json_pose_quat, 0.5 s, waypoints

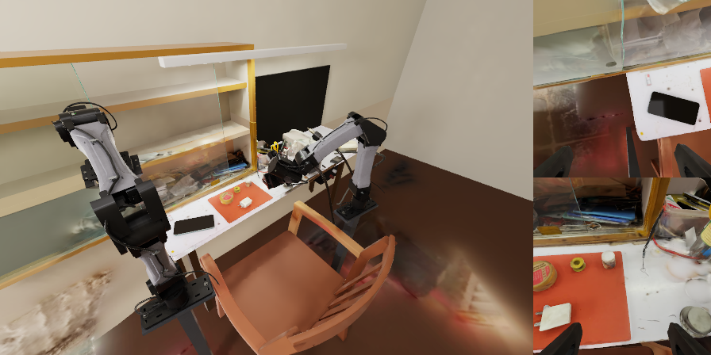R 257 -91 133, 84 4 -53, 7 -100 3, 78. L 273 444 307, 48 0 -88, 0 -100 0, 90. Camera -402 326 689, 70 -42 -58, -51 -86 0
{"right": {"position": [0.257, -0.091, 0.133], "rotation": [0.004, -0.875, -0.036, -0.483], "gripper": 0.078}, "left": {"position": [0.273, 0.444, 0.307], "rotation": [0.001, -0.969, -0.001, -0.246], "gripper": 0.090}}

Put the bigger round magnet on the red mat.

{"right": {"position": [0.260, -0.160, 0.135], "rotation": [0.039, -0.879, -0.047, -0.472], "gripper": 0.077}, "left": {"position": [0.274, 0.444, 0.307], "rotation": [0.001, -0.969, 0.000, -0.245]}}
